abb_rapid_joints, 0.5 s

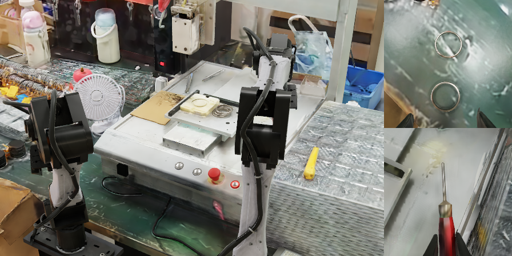R joints 18 112 110 -55 2 -9, 473 -67 221, 52 14 -84, 42 -90 11, 17. L joints 53 63 28 -26 5 8, 162 414 66, 36 35 -86, 69 -72 0, 63. Camera -733 -535 955, 74 43 -52, 51 -86 0
T_ROB_R: MoveAbsJ [18.4,112.1,109.5,-55.1,2.3,-9.0], vmax, fine, tool0;
T_ROB_R: g_MoveTo 17.0;
T_ROB_L: MoveAbsJ [53.1,62.5,27.8,-26.0,4.8,8.2], vmax, fine, tool0;
T_ROB_L: g_MoveTo 63.1;

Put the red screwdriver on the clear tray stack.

T_ROB_R: MoveAbsJ [18.4,111.6,108.6,-54.4,1.9,-9.4], vmax, fine, tool0;
T_ROB_R: g_MoveTo 3.2;
T_ROB_L: MoveAbsJ [53.2,62.0,28.7,-26.1,5.0,8.2], vmax, fine, tool0;
T_ROB_L: g_MoveTo 64.4;
